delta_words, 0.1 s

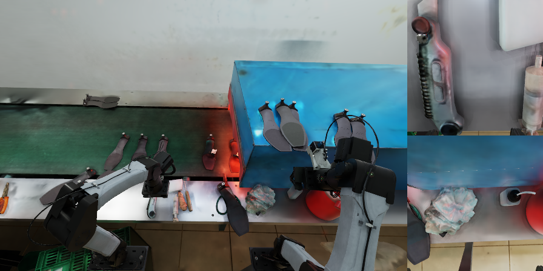R 360 542 294, 1 88 47, 100 0 -4, 92. L -178 775 331, 0 100 0, 100 0 0, 54. Camera 856, 2 75 67, 100 -2 0

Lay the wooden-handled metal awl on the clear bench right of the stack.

R tipaway 0 L right 61 up 18 away 13 tipnear 1 ccw 9 open 1
